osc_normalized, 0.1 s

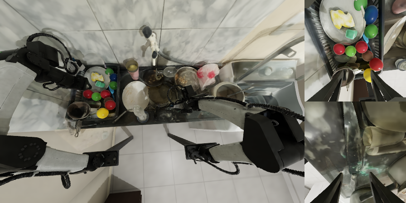R 295 -257 33, 9 -12 -99, 99 -7 10, 58. L 410 370 210, 15 -2 -99, -17 -99 0, 63. Camera 172 10 666, 27 -5 -96, -6 -100 3

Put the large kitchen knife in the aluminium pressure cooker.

[0.000, 0.000, 0.000, 0.000, 0.000, 0.000, -0.25, 0.000, 0.000, 0.000, 0.000, 0.000, 0.000, -0.35]
